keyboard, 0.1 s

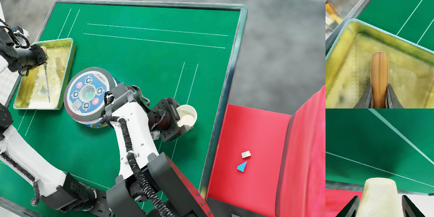R -112 635 179, 51 83 21, -37 -1 93, 60. L -666 624 470, -18 83 53, 95 0 33, 21. Camera 956, -26 91 31, 96 27 0

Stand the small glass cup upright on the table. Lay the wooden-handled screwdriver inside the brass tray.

R> f1 x5 L> a2 f6 w3 x6
